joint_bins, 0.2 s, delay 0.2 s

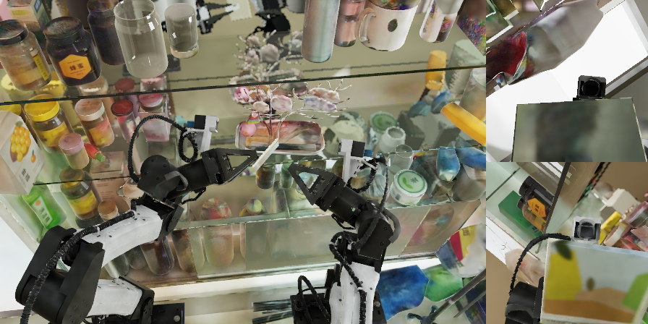R joints -20 20 12 53 -68 97, 164 -124 430, 56 78 27, 61 -17 -77, 92. L joints -32 68 28 62 47 -76, 209 -43 424, 15 -95 26, -54 14 83, 13. Camera -311 6 1058, 62 -4 -78, -7 -100 -1

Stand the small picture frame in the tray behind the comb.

127 128 128 130 127 129 253 128 128 128 127 129 129 0
